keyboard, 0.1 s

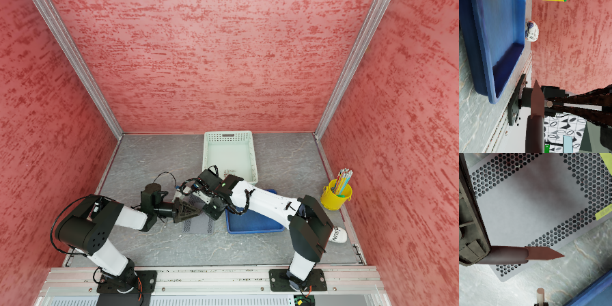R -64 775 355, -26 95 16, 57 1 82, 3. L -126 786 349, 99 13 -4, 14 -99 2, 10. Camera 888, 0 77 64, 100 0 0

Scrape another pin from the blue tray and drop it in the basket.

R> a1 f4 w1 x3 L> x10
